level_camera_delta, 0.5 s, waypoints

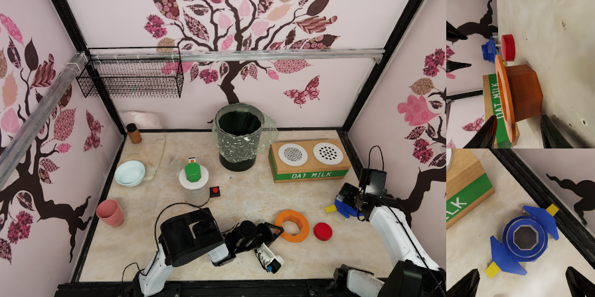R 479 776 408, 36 80 47, 80 -1 -60, 91. L 189 863 324, 88 34 33, -32 94 -11, 49. Camera 905, -1 76 65, 100 1 0

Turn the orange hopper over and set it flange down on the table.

R500500500500500500501 L504494504500499497499
